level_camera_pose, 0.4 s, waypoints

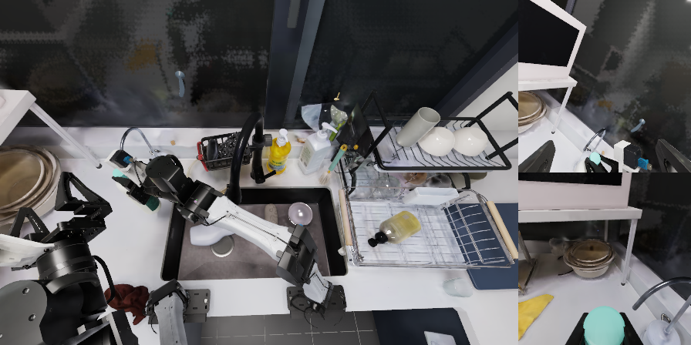R -335 521 284, -94 14 31, 31 0 95, 28. L -315 337 140, -53 -10 84, 78 -43 45, 95. Camera 1079, 4 87 50, 100 -4 0
R416630321406514531531500595028 L421584285447490584578457545095

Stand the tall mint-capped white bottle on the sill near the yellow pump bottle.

R436597332412496547547499588000
